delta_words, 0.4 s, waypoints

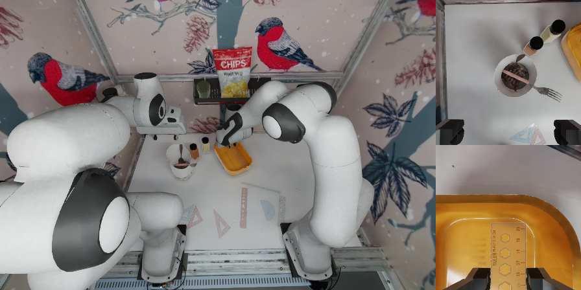R 77 829 711, 1 100 0, 90 -1 43, 30. L -233 571 539, 0 100 -1, 100 0 -1, 78. Camera 894, -1 76 65, 100 1 0

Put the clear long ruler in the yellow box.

R left 2 down 17 away 1 tipaway 0 close 3 L open 1
